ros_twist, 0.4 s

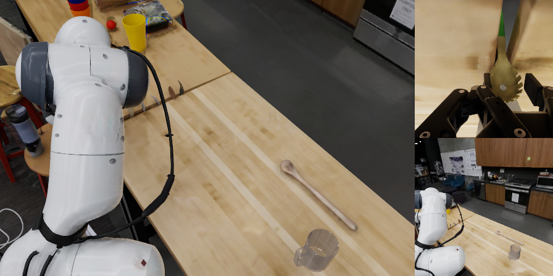R 384 561 27, 54 -11 -83, 19 98 0, 47. Camera -12 -292 919, 46 47 -75, 71 -71 0

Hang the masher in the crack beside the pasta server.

twist: {linear: {x: -0.001, y: 0.000, z: 0.002}, angular: {x: 0.00, y: 0.00, z: 0.01}}
gripper: {position: 0.084}
